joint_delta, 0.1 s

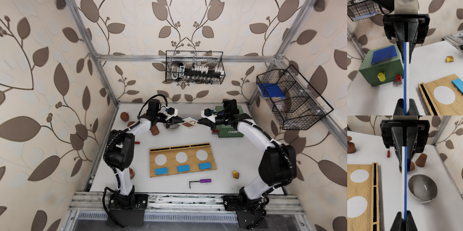R joints 12 95 76 -29 -56 -57, 367 -80 242, 18 90 -40, 97 -10 22, 5. L joints -17 108 76 2 75 42, 378 17 237, -6 -99 -14, -97 10 -22, 5. Camera -124 55 898, 63 1 -77, 1 -100 -1

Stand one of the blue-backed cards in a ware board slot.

R500500500500501500495 L500502501500501500495
